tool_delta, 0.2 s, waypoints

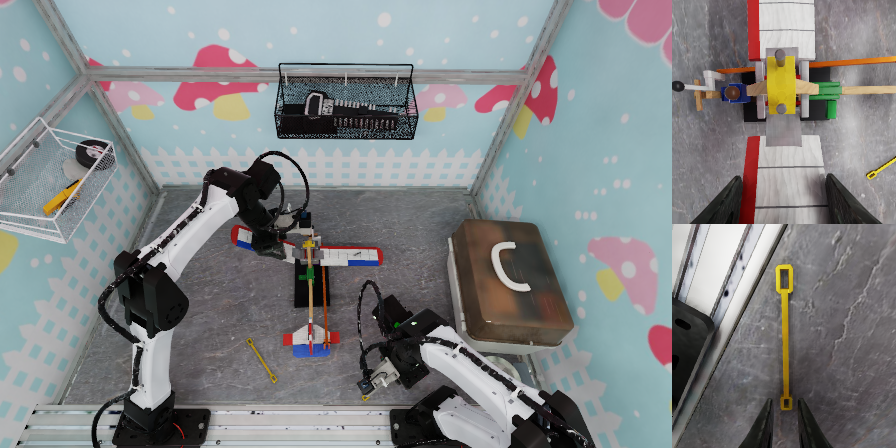R 149 836 223, -6 100 -4, -53 0 85, 19. L -131 701 489, 35 94 2, 6 0 -100, 60. Camera 883, 1 78 63, 100 -1 0

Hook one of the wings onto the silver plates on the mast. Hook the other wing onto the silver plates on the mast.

R500500500500500500499 L503499505500500500489
